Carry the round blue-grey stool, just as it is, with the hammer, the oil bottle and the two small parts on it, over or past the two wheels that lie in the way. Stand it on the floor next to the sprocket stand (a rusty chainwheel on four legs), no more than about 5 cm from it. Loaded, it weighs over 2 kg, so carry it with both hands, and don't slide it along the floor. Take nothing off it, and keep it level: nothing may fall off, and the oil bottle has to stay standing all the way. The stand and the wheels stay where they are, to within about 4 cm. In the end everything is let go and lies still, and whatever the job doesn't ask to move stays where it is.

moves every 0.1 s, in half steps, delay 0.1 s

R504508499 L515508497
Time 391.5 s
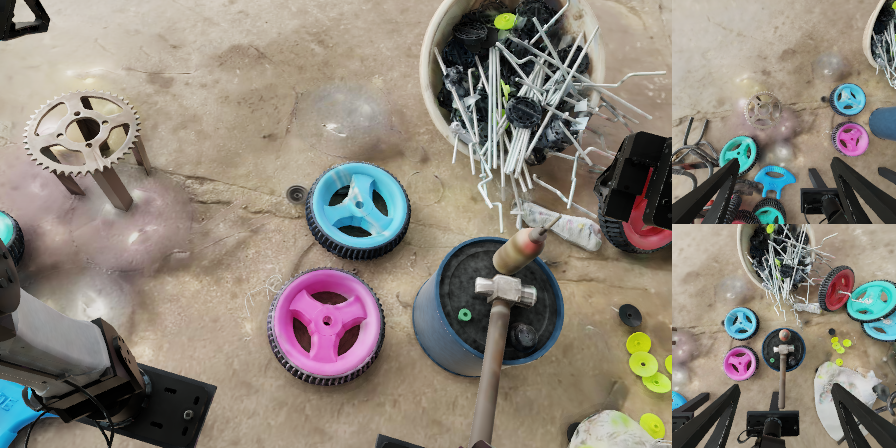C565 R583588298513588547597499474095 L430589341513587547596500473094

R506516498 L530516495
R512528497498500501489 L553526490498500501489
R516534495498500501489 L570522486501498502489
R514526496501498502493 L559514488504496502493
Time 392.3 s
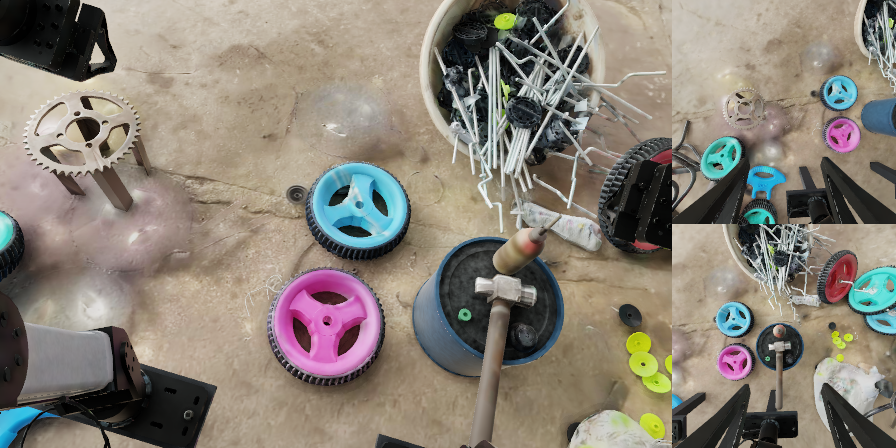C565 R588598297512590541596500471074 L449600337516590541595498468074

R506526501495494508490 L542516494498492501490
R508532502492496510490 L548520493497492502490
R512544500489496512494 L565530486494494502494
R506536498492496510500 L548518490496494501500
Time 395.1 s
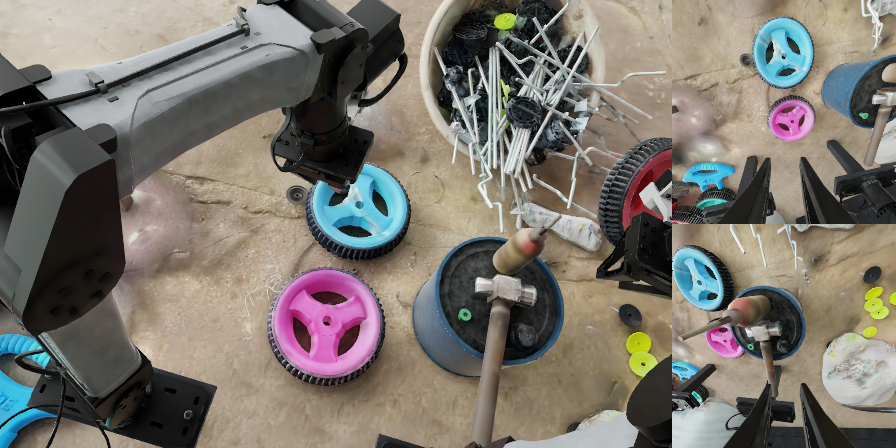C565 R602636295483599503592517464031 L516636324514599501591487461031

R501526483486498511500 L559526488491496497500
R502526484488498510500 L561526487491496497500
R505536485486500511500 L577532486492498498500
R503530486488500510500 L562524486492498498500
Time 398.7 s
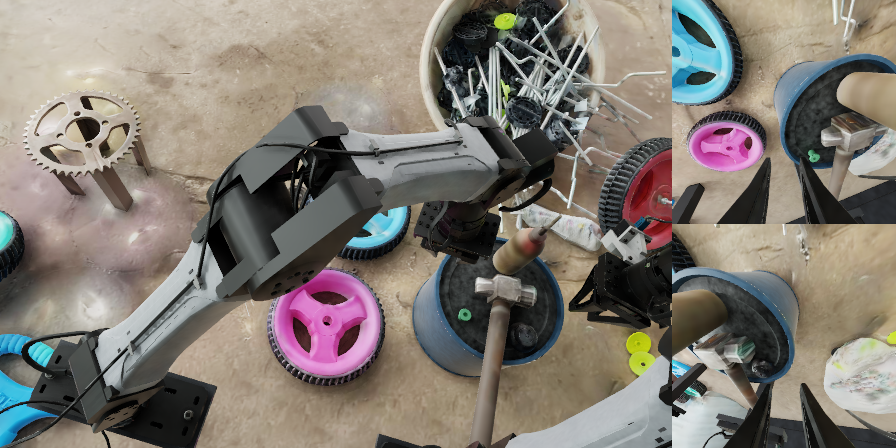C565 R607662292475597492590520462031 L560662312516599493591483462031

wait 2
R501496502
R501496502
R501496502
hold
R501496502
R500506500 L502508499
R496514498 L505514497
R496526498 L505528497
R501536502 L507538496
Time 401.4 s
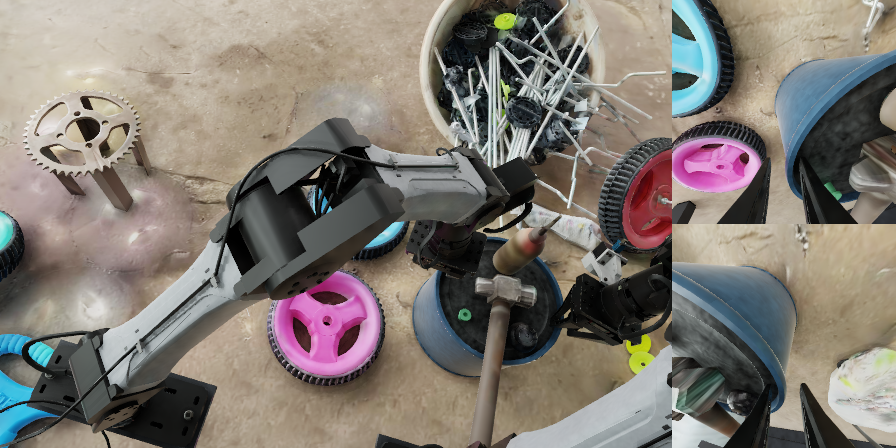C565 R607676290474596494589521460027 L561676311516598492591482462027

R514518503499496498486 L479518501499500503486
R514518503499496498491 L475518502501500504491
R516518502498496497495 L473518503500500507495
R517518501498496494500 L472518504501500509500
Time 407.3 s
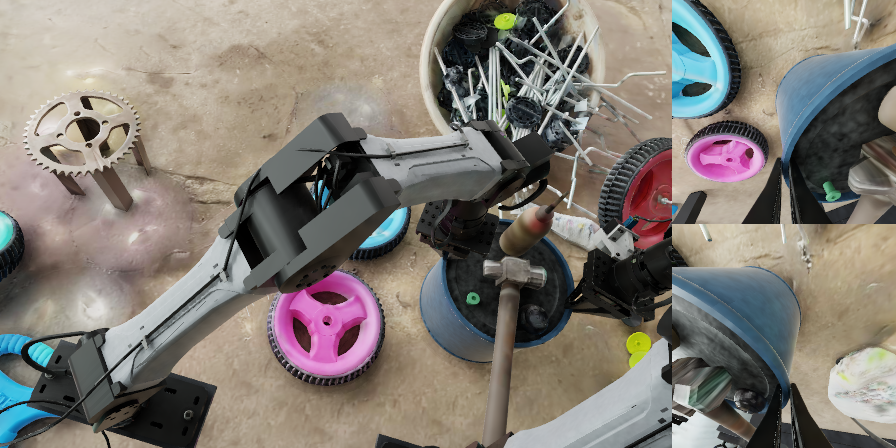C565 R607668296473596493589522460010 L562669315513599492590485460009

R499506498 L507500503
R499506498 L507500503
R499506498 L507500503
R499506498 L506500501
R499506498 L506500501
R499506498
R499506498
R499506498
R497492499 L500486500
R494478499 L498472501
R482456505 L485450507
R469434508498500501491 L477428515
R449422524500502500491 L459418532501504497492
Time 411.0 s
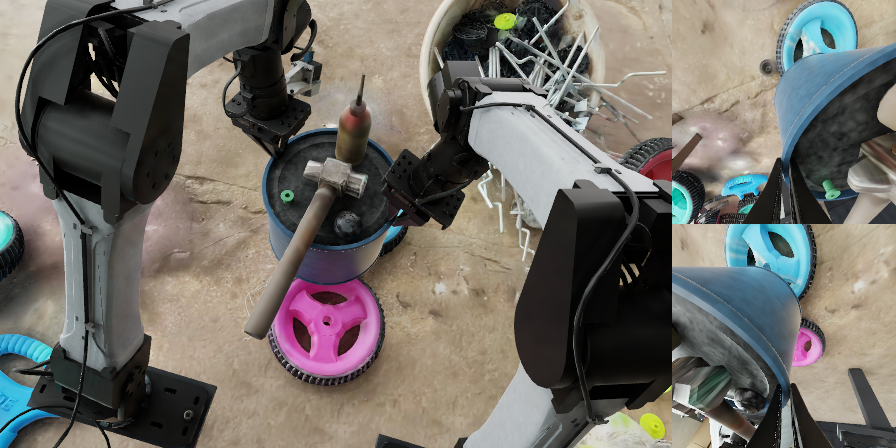C565 R533652322472596496582521447010 L491654348513598487583482447009

R402504533504510499491 L417492542505508497492
R400506534503510501491 L417494542505508497492
R399510532503512501491 L417498545506508498492
R399512532503512501491 L419500548506510498492
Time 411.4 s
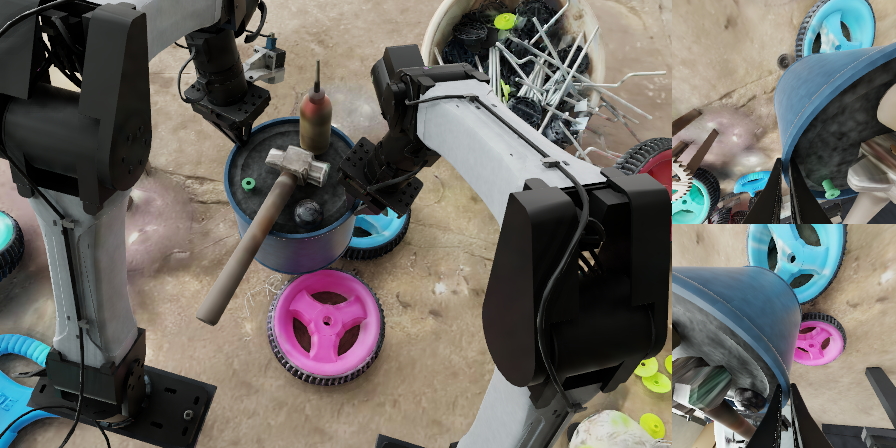C565 R519651325473596497582521446010 L477653352513598487582482446009

R399514532503514501491 L423502550506512498492
R402522533501516502491 L425510553505512497492
R403530530500516500491 L428524551504514495492
R405538526499518498491 L431532547502514496492
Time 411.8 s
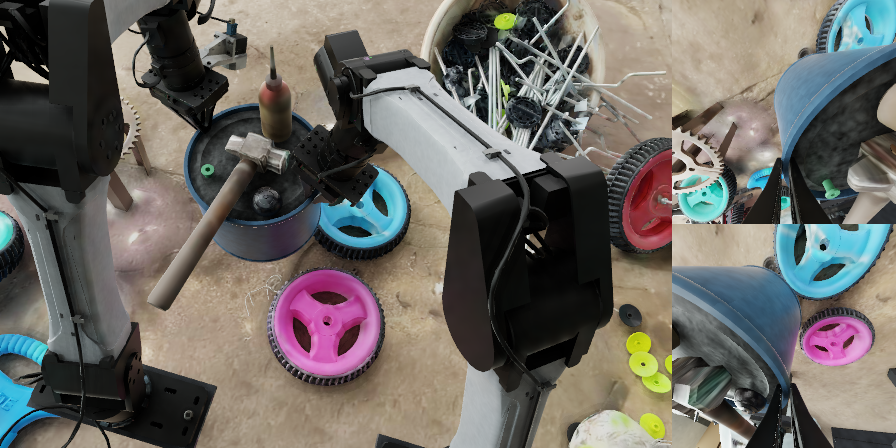C565 R505652329472596499580523445010 L463653357512599489582484444009

R408548524499518498491 L433544544502514496492
R411556524500518500491 L436550544502514496492
R427552524500516500491 L451546542504512495492
R439562523502516499491 L464554540504512495492
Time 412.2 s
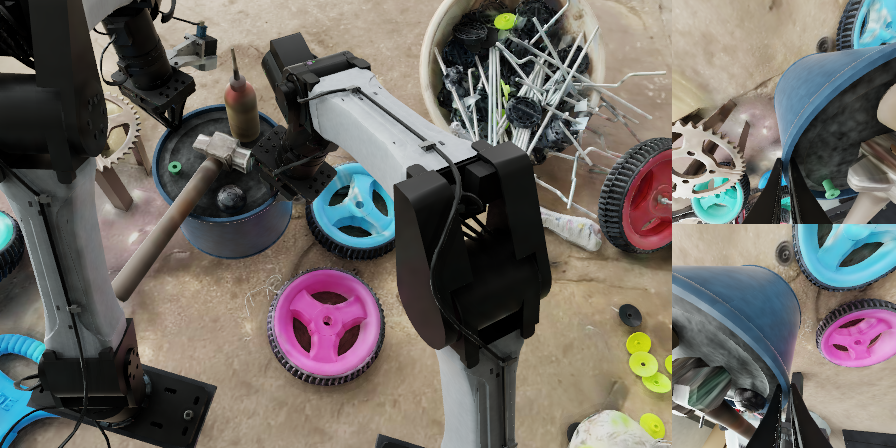C565 R492658331472596498579522443010 L452659360512598487580483442009

R452564522503514498491 L474558536504510495492
R463560520504514499491 L484552534504510495492
R471558519504512499491 L491550530504508495492
R477554515504510499491 L495546525504506495492
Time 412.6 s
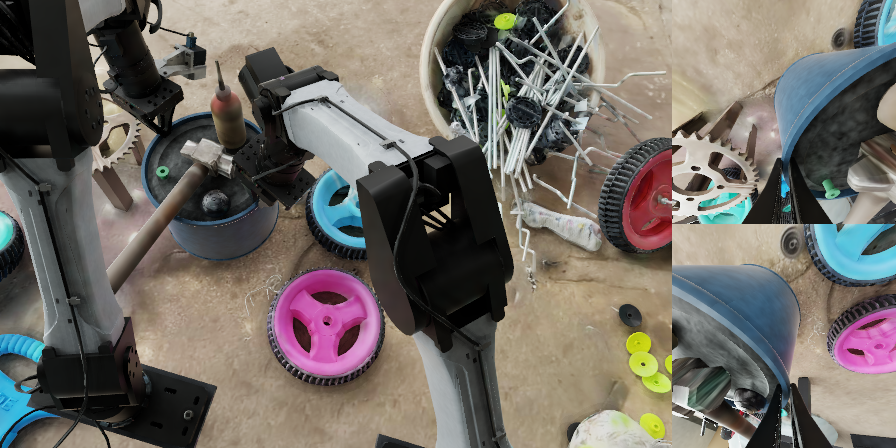C565 R488666332472596498578521441010 L448667362512599487579483440009

R482544512504510499491 L497536521504506495492
R484536508503510501491 L499530517502506496492
R483530504502510499491 L499526510499504496492
R486528500500508500491 L502526506498504494492
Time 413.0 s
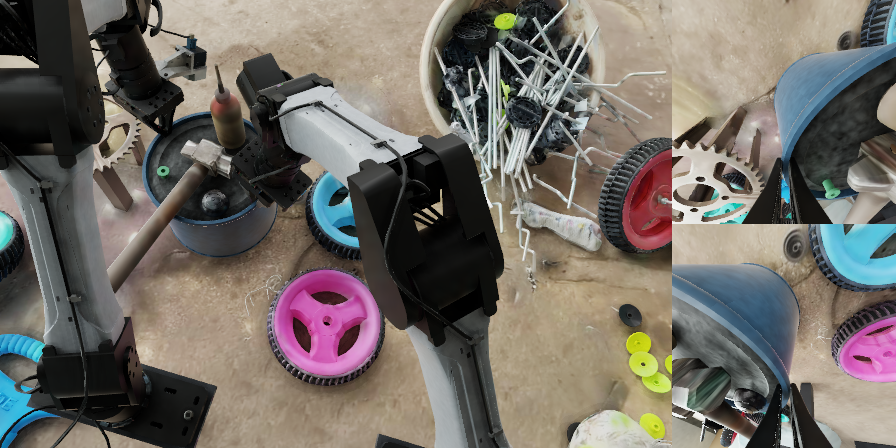C565 R487667334472596500578522441010 L448668364512599490578485440009

R486528500500508500491 L502526506498504494492
R486528500500508500491 L502526506498504494492
R487526502500508500491 L501524504
R489516502501506502491 L502514503
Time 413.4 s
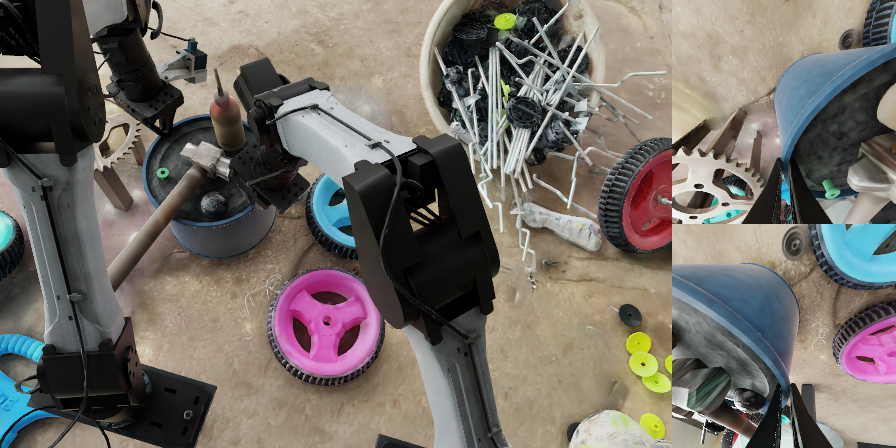C565 R486670333473596499577521439010 L447672364512599488577484438009

R494506506 L503500505
R497504507 L505498504
R500508507 L507504503
R499514506 L507510503
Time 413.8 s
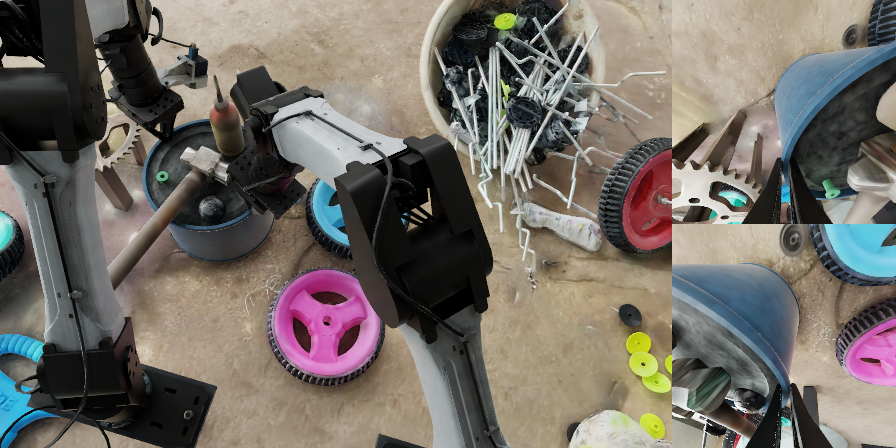C565 R485672333472596500576522438010 L447673364512599489576484437009

R499516503 L506514501
R498516501 L505516497
R500516500 L507516496
R500516500 L506516494
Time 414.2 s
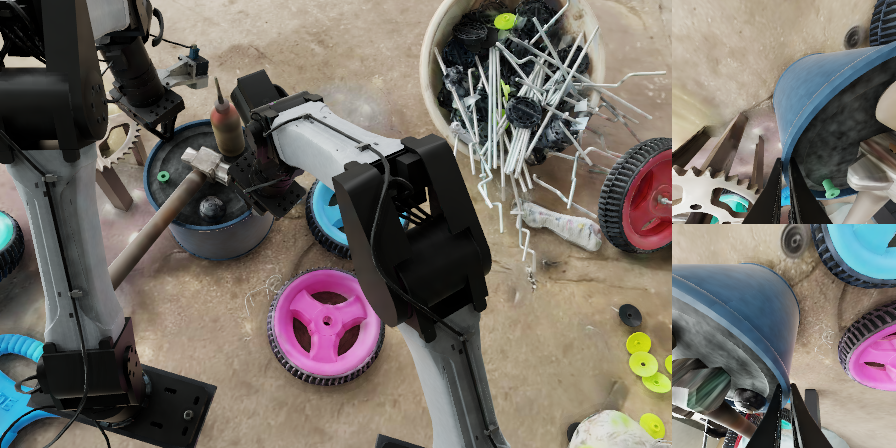C565 R485674333472596501575522438010 L447675365512599490576484437009

R500514500 L506516494
R502516499 L506516494
R501514497 L506516491496496498492
R501514497 L506516491496496498492
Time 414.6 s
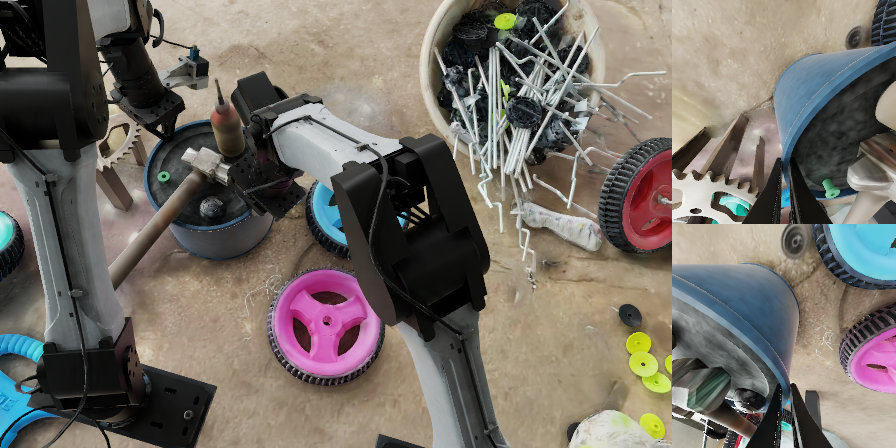C565 R485675334472596502575523438010 L447675365512599490575484436009

R501514497 L506516491496496498492
R502514499 L506516491496496498492
R501514497 L506516491496496498492
R501512497 L506516491496496498492
R501512497 L506514491496496498492
R501512497 L505514490496496498492
R501512497 L504514488494496499492
R499510496 L502514489496496501491
R498510494 L501510487494498502491
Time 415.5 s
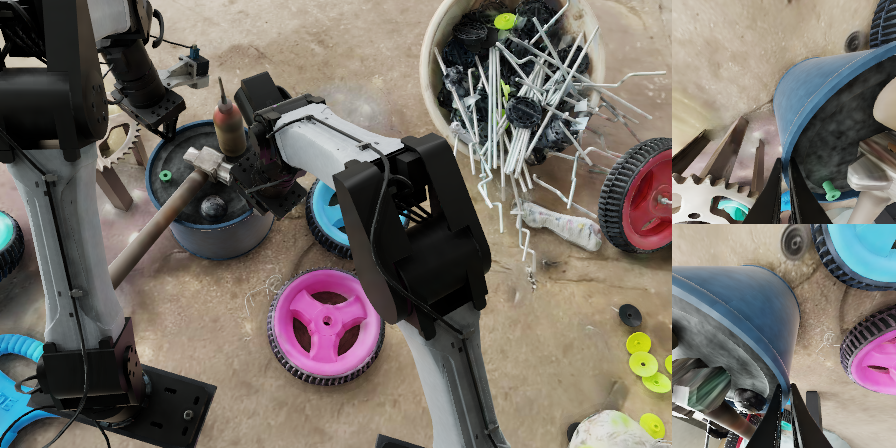C565 R486675335471596502574524437010 L448676366514599492576484437009

R497508492 L500510486494498502492
R497506492 L500508486492498503492
R497506492 L499508484492498503492
R496506491 L499508484492500503492
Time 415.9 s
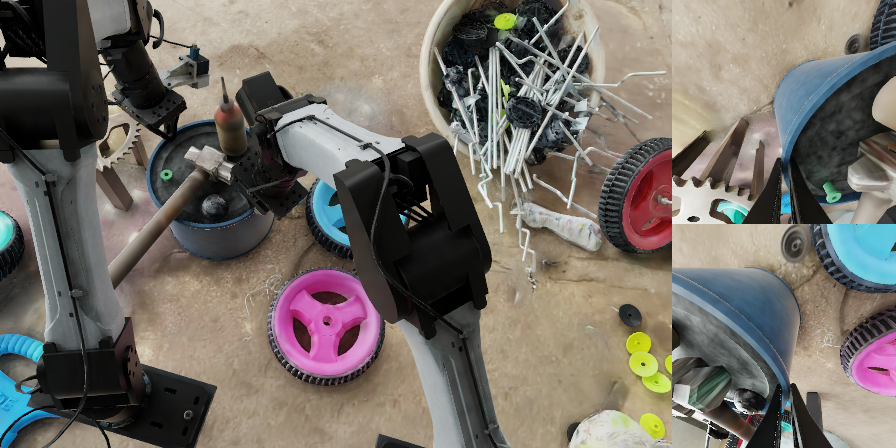C565 R486675335471596502574524437010 L448676367514599492576484437009

R497506492 L499508484492500503492
R497506492 L499508484492500503492
R497506492 L500506486492500503492
R497506492 L500506486494500502492
R497506492498498497514 L500506486493500500514
R499506491498498497508 L500506486493500500509
R498504489496500498505 L503504486493500500506
R501502502498506501500 L504504502
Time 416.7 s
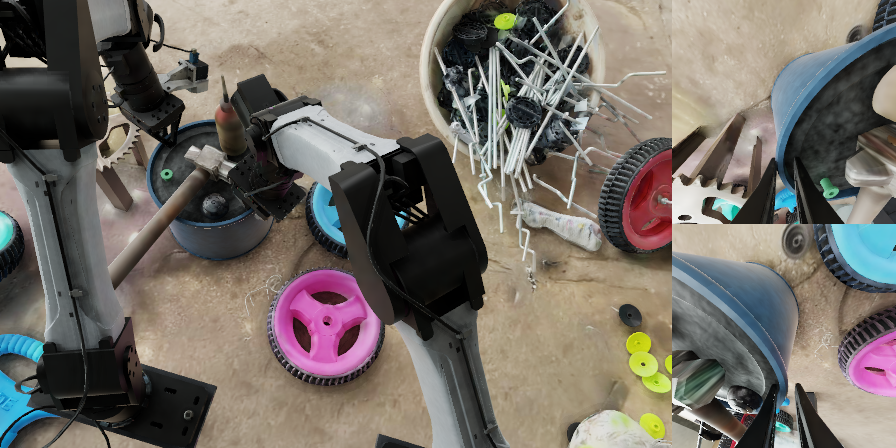C565 R485676333473596501578522442018 L447676364513599489577483438019

R507502507498510501500 L503504505
R509502506498510501500 L502504503
R507502507498510501500 L503502505
R509490506498508501513 L503492505501500497512
R510478505498508501513 L502480506501500497512
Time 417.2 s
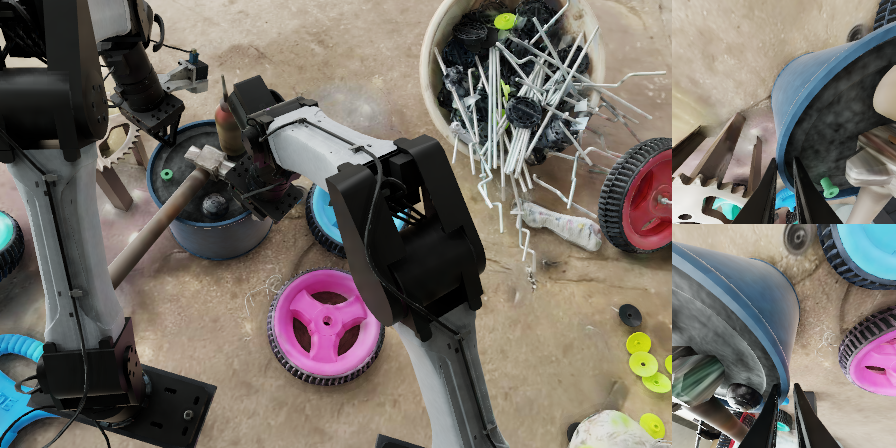C565 R485676332473596500577522440022 L447676364512599489577483438022

R511452502501504502507 L497454509502500499508
R512428507506504501500 L493428519
R519394500506502501500 L484400534511500498500
R526362493506502501500 L477380539511500498500
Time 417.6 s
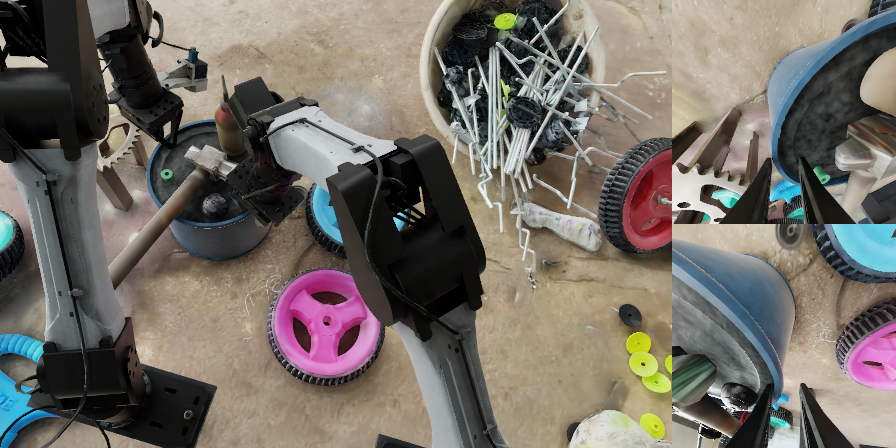C565 R485675331473596497577520439030 L447671364513598484577480439029

R531348489507502503500 L470380538511500498500
R532352498512502504500 L469388532509500499500
R529378508515502505500 L476420518
R525402510515502505500 L482446509
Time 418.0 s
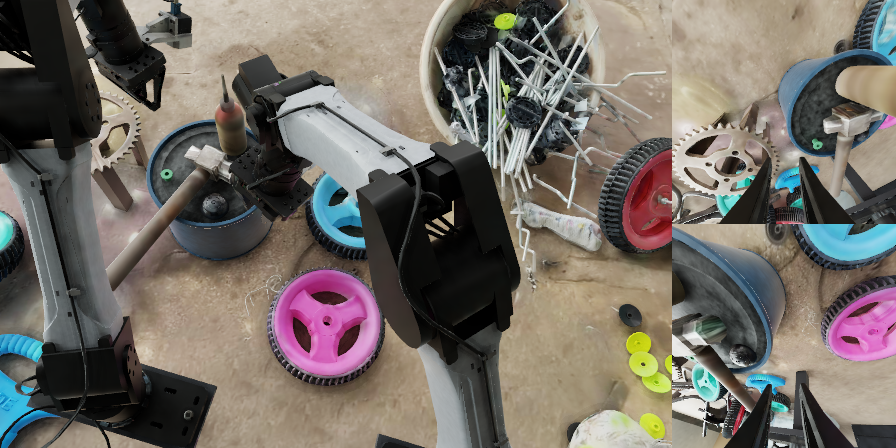C565 R489659325474596494576517437030 L442654370513599489578484439029

R517426515515500505500 L489470505
R510440520517500504500 L492478505
R506446524518500505500 L492482510506502498500
R506448527518500505500 L493482514509502499500
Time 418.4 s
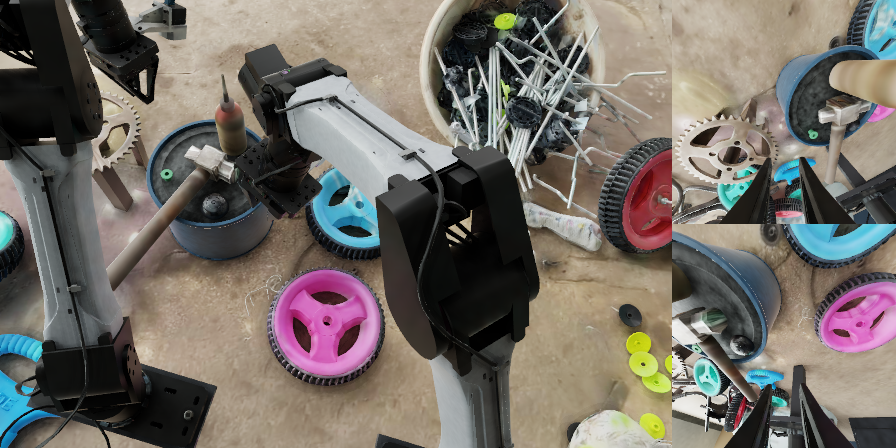C565 R491656324475596493576515437030 L442653368513598484577480440029

R504448528520500506500 L491482520512502500500
R504448528520500506500 L491484520513502501500
R504452528518500505500 L493486519512500500500
R502466525515500505500 L496488517510500501500
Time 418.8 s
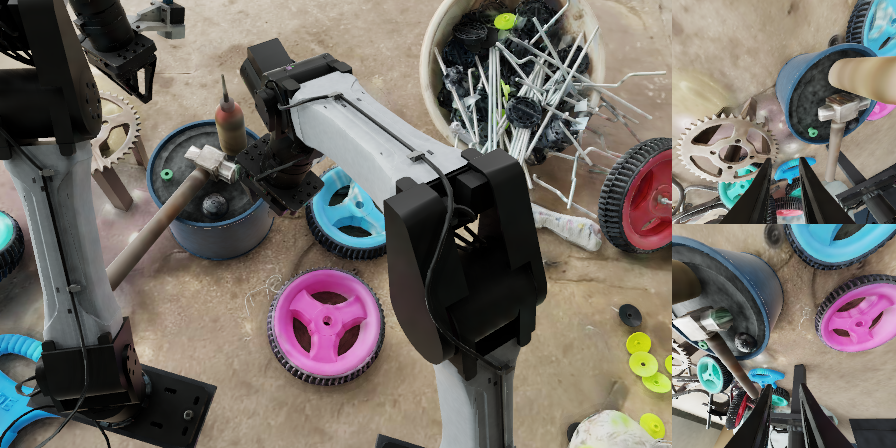C565 R491651325472596497576520438030 L441652369513598485577480439029

R499486517508500502500 L498488516510500501500
R496498512 L500488512507500500500
R497500509 L501490509507500500500
R497500507 L502490506
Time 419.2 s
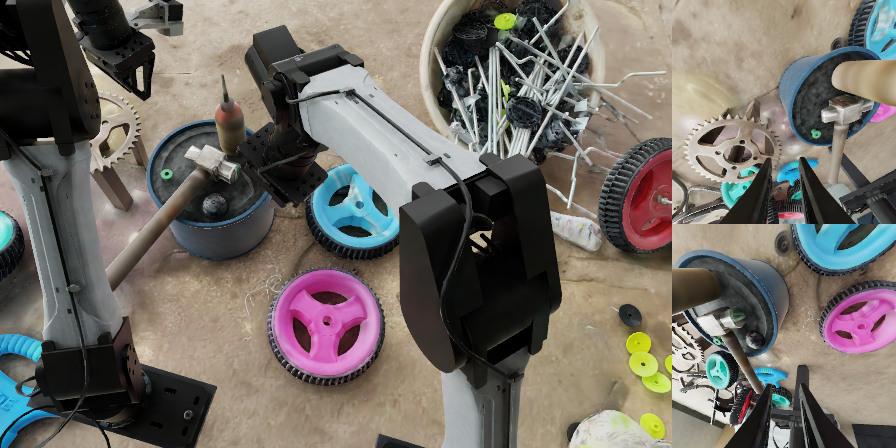C565 R491649327471596499575522438030 L441652370513598487577482438029

R499502503 L502490503
R500504500 L502490499
R502506499 L502490496
R500506500 L502492496
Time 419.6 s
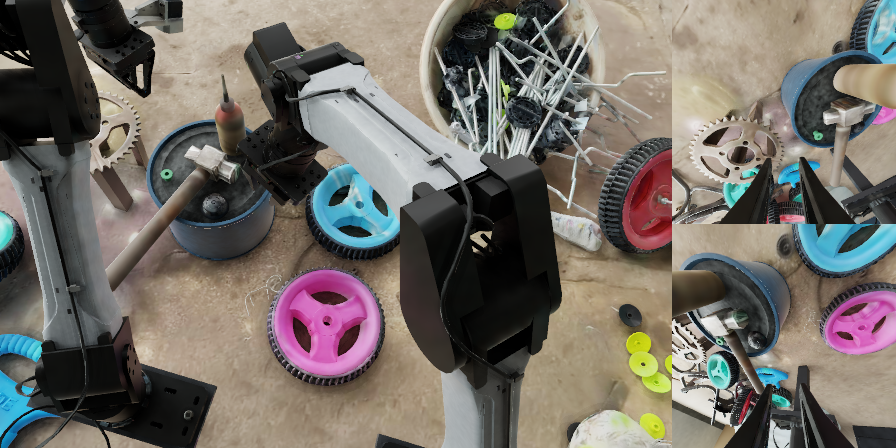C565 R491649327472596500575522438030 L441651371513599490577484438029

R499506498 L502498496
R499504498 L501504494
R501506497 L501506494
R501506497 L501504497
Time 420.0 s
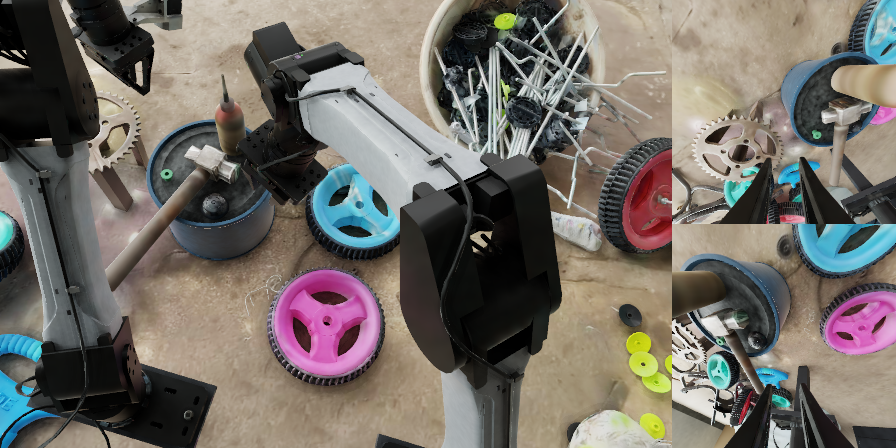C565 R491649327472596500575522438030 L441651371513599489577483438029

R501506497
R499506498
R501504497
R501504497
R501504497
R501504497
R502504499
R502504499
R500504500
R499504498
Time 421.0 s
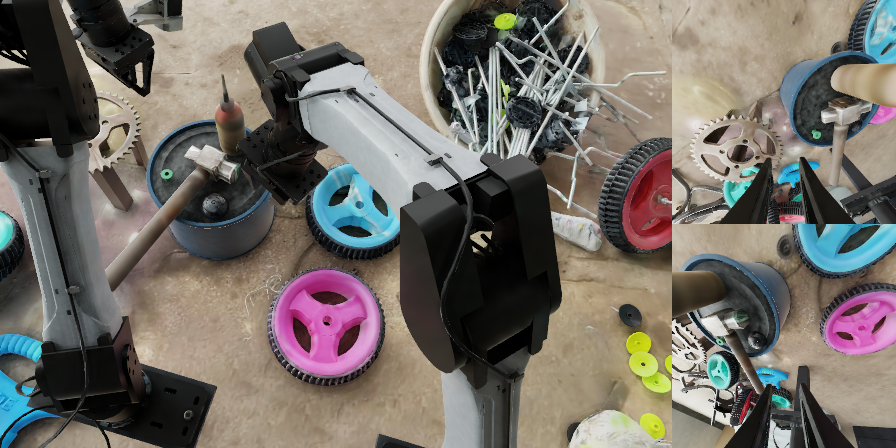C565 R491649327472596500575522438030 L441650371513599490577483438029

hold
hold
L501504497
